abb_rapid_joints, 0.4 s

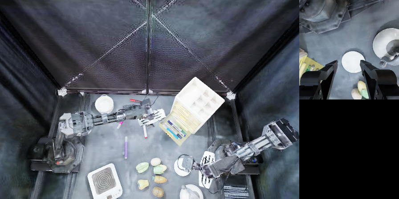R joints 26 -23 32 -3 89 43, -82 -284 193, 11 -10 -99, -96 26 -13, 42. L joints 20 28 -12 -4 54 -86, 170 -61 115, 6 -34 -94, -28 90 -35, 42. Camera -171 4 1134, 44 -2 -90, 2 -100 3
T_ROB_R: MoveAbsJ [26.4,-23.0,31.7,-3.2,88.8,43.1], vmax, fine, tool0;
T_ROB_R: g_MoveTo 41.5;
T_ROB_L: MoveAbsJ [20.2,27.8,-12.1,-4.2,54.1,-86.1], vmax, fine, tool0;
T_ROB_L: g_MoveTo 41.9;

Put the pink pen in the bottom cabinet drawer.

T_ROB_R: g_MoveTo 42.0;
T_ROB_L: MoveAbsJ [24.6,23.8,-6.8,-6.2,59.8,-69.2], vmax, fine, tool0;
